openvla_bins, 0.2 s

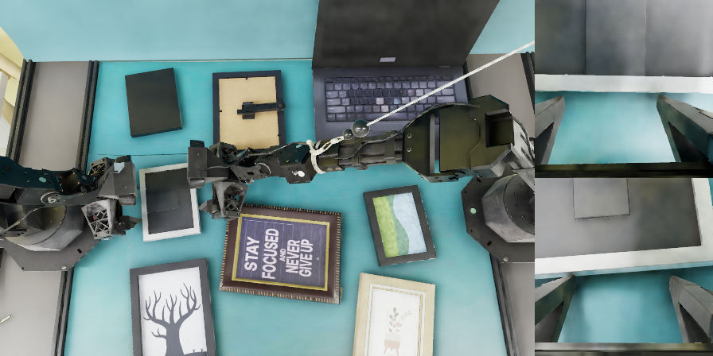R -138 27 845, -68 26 68, -8 -95 29, 65. L -273 53 833, 42 19 89, 17 95 -28, 65. Camera 830, 0 -29 -96

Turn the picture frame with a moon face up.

126 129 127 128 127 128 255 128 128 128 128 128 128 255
